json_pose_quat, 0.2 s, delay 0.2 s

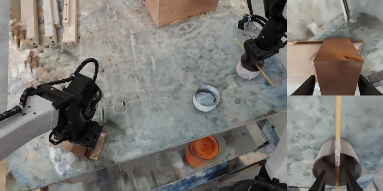R 405 -410 67, -1 0 -100, 29 -96 0, 33. L 219 159 49, -1 1 -100, -39 -92 0, 70. Camera 2 1 718, 45 -5 -89, -13 -99 -2
{"right": {"position": [0.405, -0.410, 0.067], "rotation": [0.000, 0.990, 0.144, -0.005], "gripper": 0.033}, "left": {"position": [0.219, 0.159, 0.049], "rotation": [0.001, -0.980, 0.197, 0.007], "gripper": 0.070}}

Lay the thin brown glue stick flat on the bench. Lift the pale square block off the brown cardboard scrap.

{"right": {"position": [0.404, -0.411, 0.065], "rotation": [0.000, 0.989, 0.145, -0.007], "gripper": 0.032}, "left": {"position": [0.221, 0.158, 0.051], "rotation": [0.001, -0.980, 0.197, 0.009], "gripper": 0.069}}
